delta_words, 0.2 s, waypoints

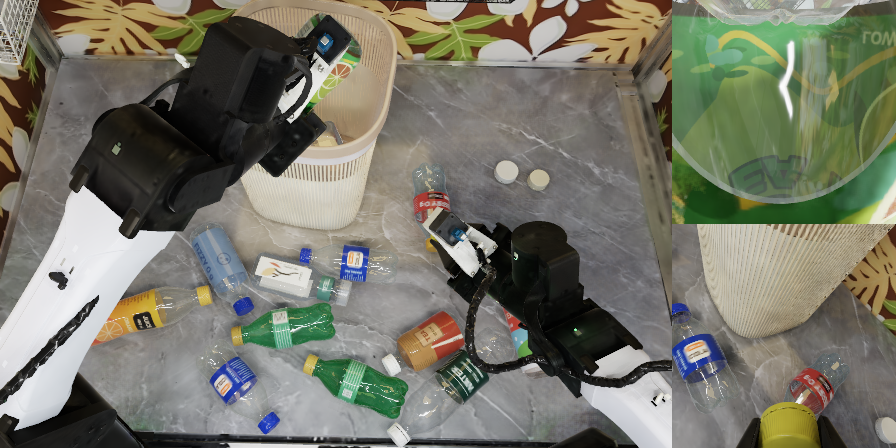R 156 734 319, -49 51 71, 64 -34 69, 28. L -50 507 381, 24 61 75, 72 41 -56, 57. Camera 912, 1 91 42, 100 -1 0

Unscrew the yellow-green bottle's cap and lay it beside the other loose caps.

R right 35 down 17 away 36 tipnear 14 cw 11 tipleft 3 close 28 L right 25 up 5 away 62 tipaway 10 cw 17 tipleft 15 close 40
